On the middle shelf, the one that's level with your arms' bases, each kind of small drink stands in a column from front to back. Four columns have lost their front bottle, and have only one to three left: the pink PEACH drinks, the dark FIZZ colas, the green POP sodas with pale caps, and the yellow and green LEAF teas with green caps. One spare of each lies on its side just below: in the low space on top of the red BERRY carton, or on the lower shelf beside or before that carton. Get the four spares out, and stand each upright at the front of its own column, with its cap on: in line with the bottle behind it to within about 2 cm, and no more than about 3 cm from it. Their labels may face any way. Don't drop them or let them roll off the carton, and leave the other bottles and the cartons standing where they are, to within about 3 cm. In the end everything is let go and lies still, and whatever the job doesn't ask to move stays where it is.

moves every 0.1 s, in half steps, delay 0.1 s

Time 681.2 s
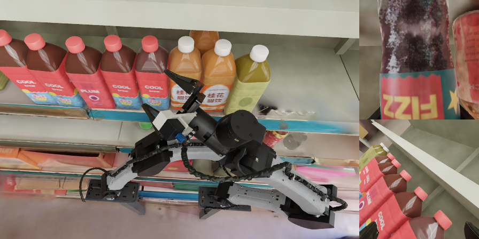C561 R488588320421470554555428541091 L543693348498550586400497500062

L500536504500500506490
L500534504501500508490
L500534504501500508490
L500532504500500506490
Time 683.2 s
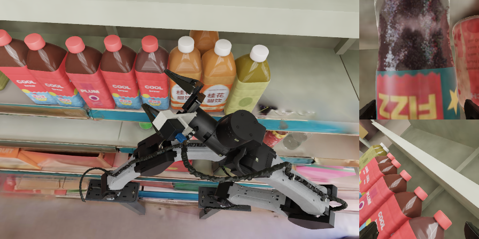C561 R488588320421470554555428541091 L543697349496549587400495498091

L504454450503498490500
L493452444510498473465
L480446449517496458465
L445450466519490444482
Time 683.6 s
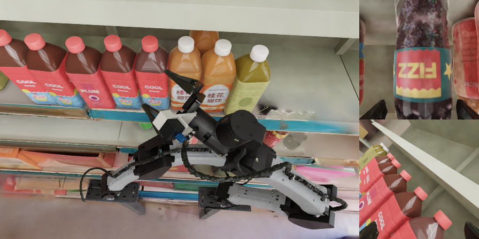C561 R488588320421470554555428541091 L544692342499549587400501498066

L426458480523484434500
L408482485520480428500
L405502486518476424500
L404522484512476423500
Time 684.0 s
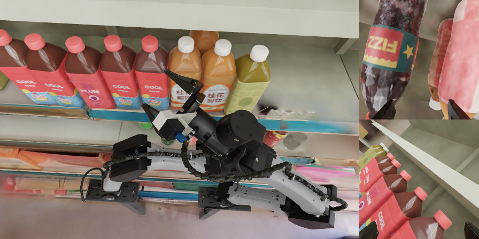C561 R488588320421470554555428541091 L532689337505543590403523495057

L412530481508476423500
L420536483504476425500
L427538486502474430500
L427544486503474436500
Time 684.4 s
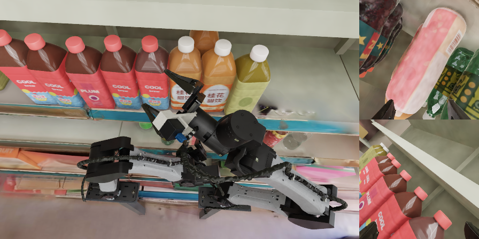C561 R488588320421470554555428541091 L515695334508539592415551486057

L422550484505472439500
L422554482507472443500
L422556482508472447500
L426560484510474453500
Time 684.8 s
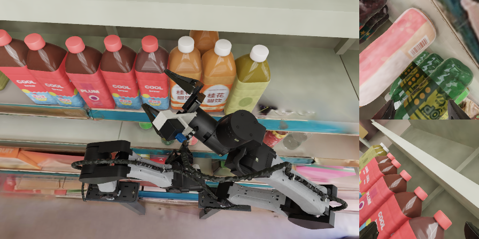C561 R488588320421470554555428541091 L502705331506538592437573475057

L428564484513474461500
L432564484515476469500
L435560485518478470500
R497532484497494488500 L435556487518480474500
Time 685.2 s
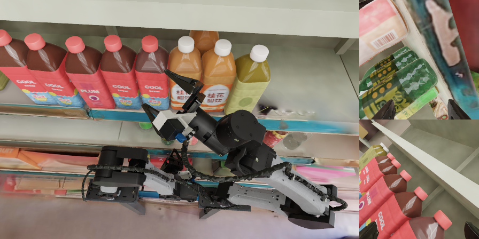C561 R488588320421470554555428541091 L493716327501534594454584470057

R491566469494488478500 L437552489520480476500
R485598439493478466500 L439550489520482478500
R479622421495470458500 L445548487522482478500
R482624409499466458500 L449546486524484478500
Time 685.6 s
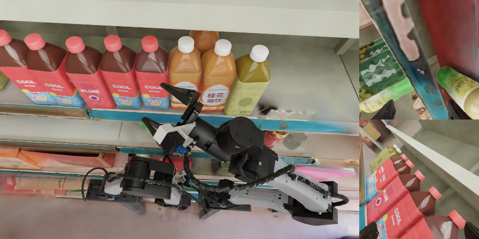C561 R487595312414477546546425548091 L485727325495528596466590472057

R486626409500466456500 L447548484524482480500
R485634411502466454500 L438548483527480482500
R489634411506466453500 L434548483529478482500
R497626412508464457500 L434548481533480481500
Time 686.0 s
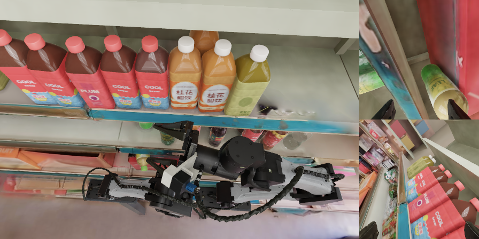C561 R485611295403493523519419555091 L480739321490519598479596480057

R501616410511464459500 L432548482535484483500
R502592428509470467500 L441534485533488487500
R503574442508476475500 L447520490529492492500
R504552474507488483500 L460494497522494500500
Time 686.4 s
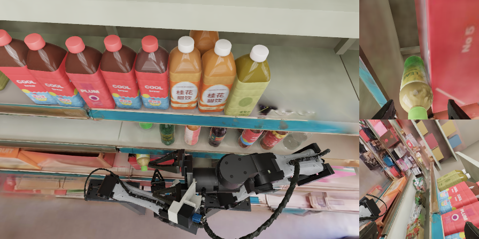C561 R484624280400507501495416554091 L475751318487509599492599489057

R503534494505498490500 L470478502517496507500
R502520502503500494500 L476470504513496511500
R500518502503500494500 L480472504511498515500
R500518502503500494500 L480474506509498517500
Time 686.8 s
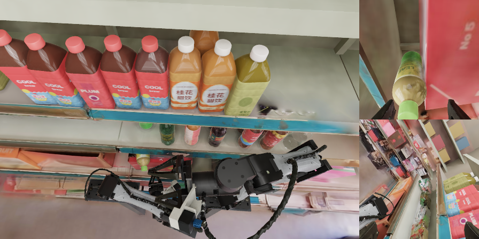C561 R484628277401512497488416552091 L473754317485505599500600495057

R500518500503500494500 L480474506510498519500
R500514500 L482476505507498517500
R500510500 L484480503505498516500
R500504502 L490488503503500510500
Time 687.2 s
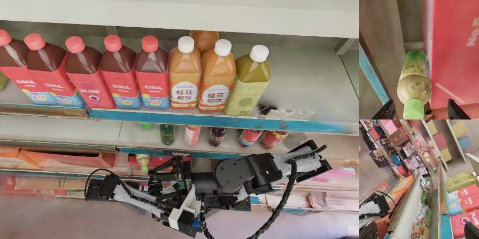C561 R484630277401514497486415551091 L471752317484502599495600498057

L496494500
hold
hold
hold
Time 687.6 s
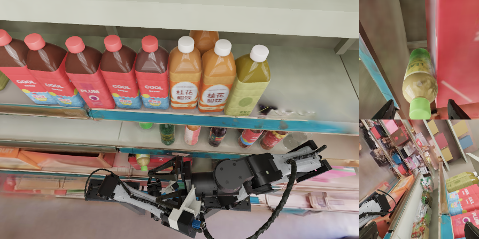C561 R484630277401515497486415551091 L470750318484500599492600499057

hold
L483504509500500498500
L466504521498502494500
L450502528498502494500
L448504532498500494500
L464510527497500492500
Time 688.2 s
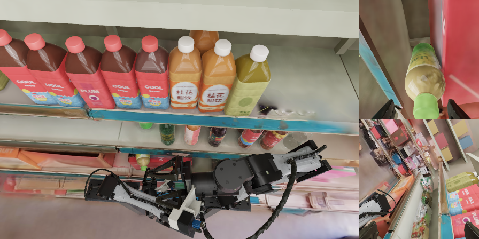C561 R484630277401515497486415551091 L464748320484498599489599500057

L474514522497500492500
L489514513497502492500
L497512506497502492500
L502512504497502490460
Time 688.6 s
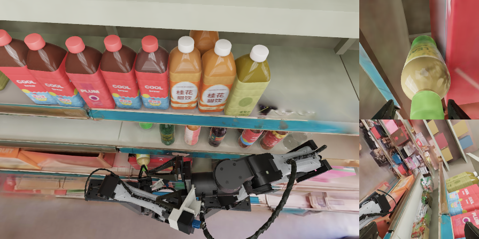C561 R484630277401515497486415551091 L459748323483498599488599500057

L502510504497502492460
L502508504497502492463
L502506504498502494473
L502504502498502496473
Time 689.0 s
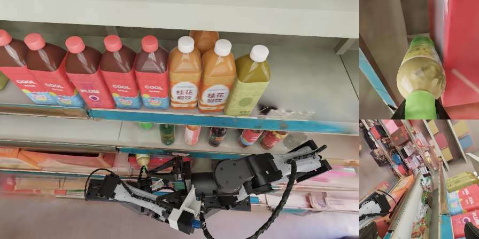C561 R484630277401515497486415551091 L459749323484499599490600499028

L504504502500500496473
L490466497505490510490
L473430492512478521490
L464430475515466517490
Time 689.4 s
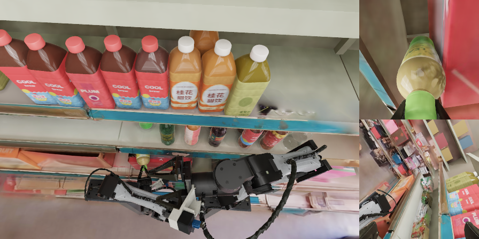C561 R484630277401515497486415551091 L459748324483499599491600499028

L459436459517452511490
L453444446521444508490
L457444435523442508490
L458450425520438504490
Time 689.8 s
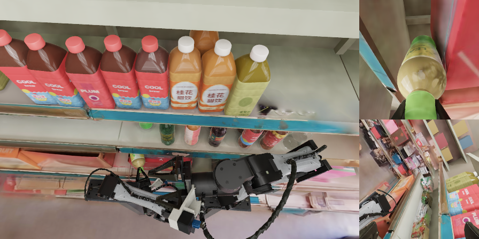C561 R484630277401515497486415551091 L454748320466499594496600499028

L455458419518434501490
L461484421507434487490
L469508422496436474490
R509520465495482484500 L487532439476444458490
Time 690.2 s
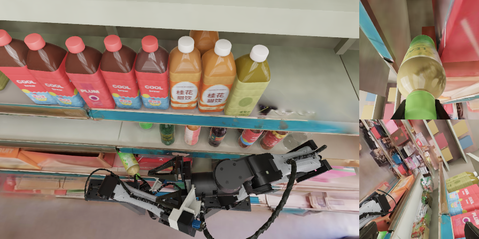C561 R484630277401515497486415551091 L450748312444500583503600502028

R516540432491464469500 L502556452461450441490
R526562408496450454500 L521568466450454430490
R534572399502442446500 L540562479446462432490
R539594416515448441500 L541526491450464448490
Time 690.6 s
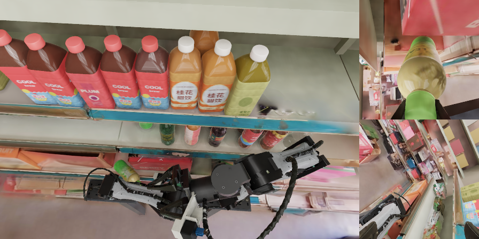C561 R486636268406527482467419548091 L453760305432542560543589487028

R541608434527454440500 L532502495453464460490
R539626459543462440500 L538486493457464459490
R536634477556468443500 L551480486458468453490
R530638500564480445500 L568462472461470445490
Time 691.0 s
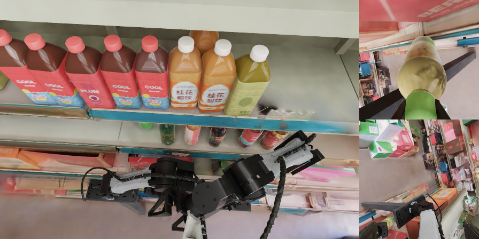C561 R489652258424557469436428527091 L462765304443577529576563483028

R524640520570488448500 L581452463463470439490
R516638543576500450500 L585428455465468443490
R511636561578506449500 L582412449465468447490
R510622567580510453500 L568392448470468458490
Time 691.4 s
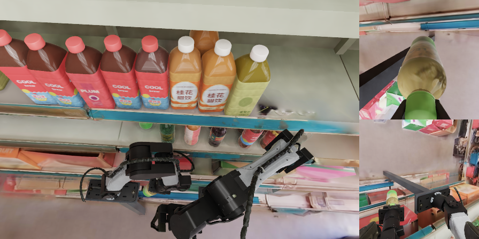C561 R490672258444582487417444501091 L474758300470595506595531490028

R510612573581512455500 L552380448475470470490
R512596569583514457500 L528364448478472482490
R510584569583516459500 L512352447481474490490
R507574564585518461500 L511334445485478491490
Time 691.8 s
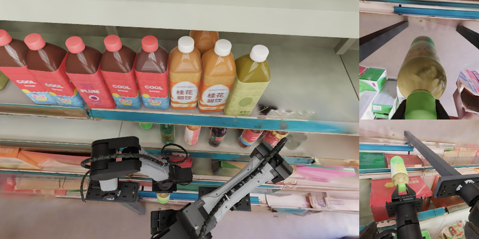C561 R488692264466591524406468488091 L483740295491599494600509502028

R505562562585518465500 L519320444487480487490
R500550550582514469500 L517322444491484485490
R495544541578512471500 L510328447493484485490
R497532532564508479500 L496362454495488488490
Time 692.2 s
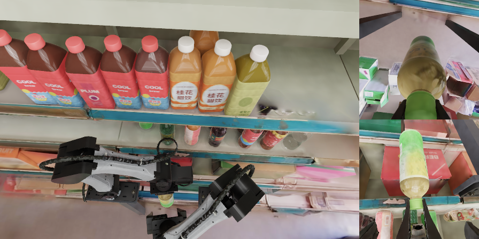C561 R487707270487579560401493488091 L486716289500600491599501510028

R500520526553506482500 L491390463495492492490
R508494523537502487500 L494428474496494494490
R510480519525500490500 L503450482496496494490
R514472519519498490500 L513462487495498490490
